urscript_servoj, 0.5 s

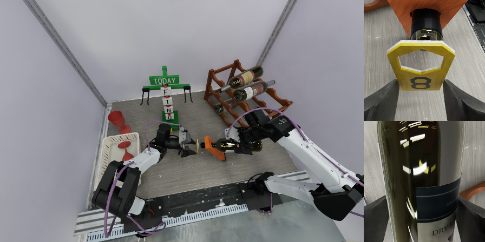R joints 20 67 65 -71 -19 -59, 198 -205 176, 16 41 -90, 98 -16 10, 74. L joints -30 92 43 21 67 26, 234 -2 133, -16 -97 -18, -99 16 1, 51. Camera -27 107 824, 53 -8 -84, -17 -99 -1
servoj([0.3483, 1.1612, 1.1395, -1.2327, -0.3352, -1.0310]) # right
rq_move(41) # right
servoj([-0.5286, 1.6096, 0.7441, 0.3670, 1.1666, 0.4593]) # left
rq_move(107) # left

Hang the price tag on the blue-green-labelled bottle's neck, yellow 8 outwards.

rq_move(56) # right
servoj([-0.5289, 1.6031, 0.7447, 0.3717, 1.1770, 0.4577]) # left
rq_move(127) # left
